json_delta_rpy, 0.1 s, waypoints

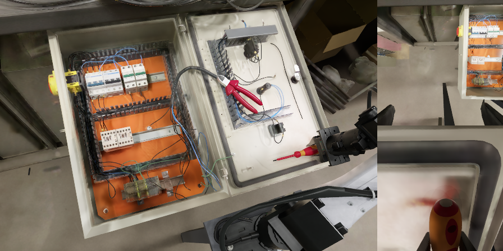R 148 -532 -150, 16 4 -99, -99 3 -16, 29. L 278 275 318, 47 1 -88, -2 -100 -2, 92. Camera 56 1 549, 34 -25 -91, -30 -94 15

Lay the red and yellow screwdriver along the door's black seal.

{"right": {"position": {"x": -0.1, "y": -5.8, "z": -5.2}, "rotation": {"roll": -0.3, "pitch": -0.8, "yaw": 0.6}, "grip": 0.15}, "left": {"position": {"x": 0.0, "y": 0.0, "z": 0.1}}}
